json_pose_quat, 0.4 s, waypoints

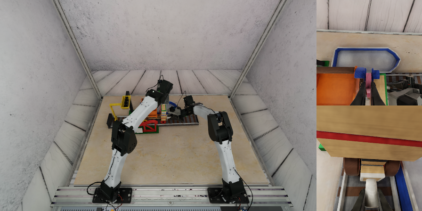R 489 -29 39, 6 82 -57, 99 4 16, 17. L 511 48 220, 70 1 -71, 3 -100 1, 8. Camera -125 54 880, 66 1 -75, 0 -100 -1
{"right": {"position": [0.489, -0.029, 0.039], "rotation": [0.279, -0.588, -0.664, -0.368], "gripper": 0.017}, "left": {"position": [0.511, 0.048, 0.220], "rotation": [0.000, 0.925, 0.019, 0.379], "gripper": 0.008}}

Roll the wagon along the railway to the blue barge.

{"right": {"position": [0.490, -0.028, 0.042], "rotation": [0.279, -0.585, -0.665, -0.372], "gripper": 0.010}, "left": {"position": [0.512, 0.048, 0.220], "rotation": [0.004, 0.923, 0.025, 0.384], "gripper": 0.022}}
